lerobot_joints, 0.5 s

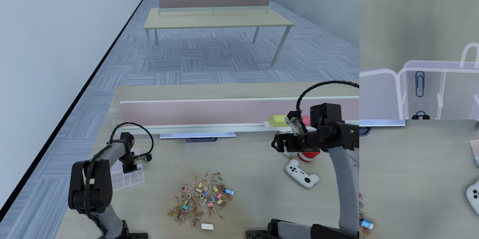R joints -13 76 98 -84 -6 -11, 272 -352 308, 48 0 -88, 0 -100 0, 93. L joints 2 102 65 -49 0 75, 320 324 31, 5 1 -100, -95 -29 -5, 5. Camera -70 63 839, 68 0 -73, -2 -100 -2
{"right_j1.pos": -12.7, "right_j2.pos": 76.4, "right_j3.pos": 98.2, "right_j4.pos": -84.0, "right_j5.pos": -6.2, "right_j6.pos": -11.2, "right_grip.pos": 100, "left_j1.pos": 2.4, "left_j2.pos": 102.4, "left_j3.pos": 64.7, "left_j4.pos": -49.2, "left_j5.pos": -0.4, "left_j6.pos": 75.4, "left_grip.pos": 6}

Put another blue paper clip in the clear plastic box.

{"right_j1.pos": -12.7, "right_j2.pos": 76.4, "right_j3.pos": 98.2, "right_j4.pos": -84.0, "right_j5.pos": -6.2, "right_j6.pos": -11.2, "right_grip.pos": 100, "left_j1.pos": 2.8, "left_j2.pos": 103.4, "left_j3.pos": 65.2, "left_j4.pos": -49.2, "left_j5.pos": -0.2, "left_j6.pos": 76.9, "left_grip.pos": 0}
